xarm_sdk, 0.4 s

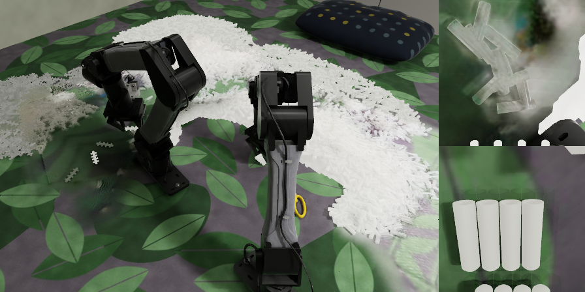R 264 77 18, 9 -3 -100, -2 -100 3, 40. L -3 374 75, 17 7 -98, 74 -67 8, 53. Camera -292 -412 733, 46 58 -68, 78 -62 0
right.set_servo_cartesian([263.7, 77.3, 18.2, 178.3, -5.2, -1.1])
right.set_gripper_position(366)
left.set_servo_cartesian([-3.2, 374.4, 75.4, 175.5, -9.7, 48.4])
left.set_gripper_position(491)

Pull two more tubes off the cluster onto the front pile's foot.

right.set_servo_cartesian([265.0, 85.8, 15.0, 180.0, -6.1, -0.6])
right.set_gripper_position(0)
left.set_servo_cartesian([-62.0, 381.7, 35.3, 178.9, -9.6, 60.5])
left.set_gripper_position(117)
